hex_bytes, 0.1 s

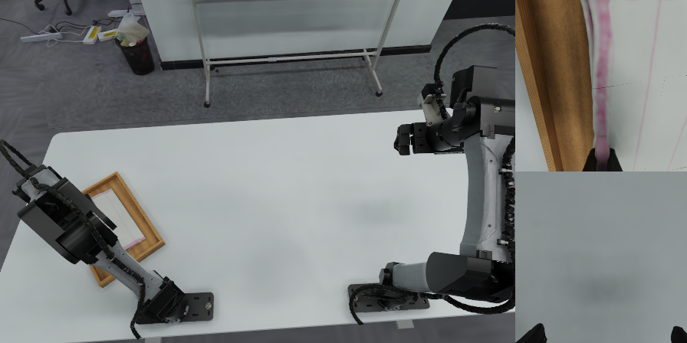R 354 574 440, -1 88 48, 100 -1 2, 93. L -518 832 363, -2 100 1, 77 1 63, 9. Camera 891, -2 84 54, 100 3 0

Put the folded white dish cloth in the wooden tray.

8008008008008008000008017E9813801801807FFF
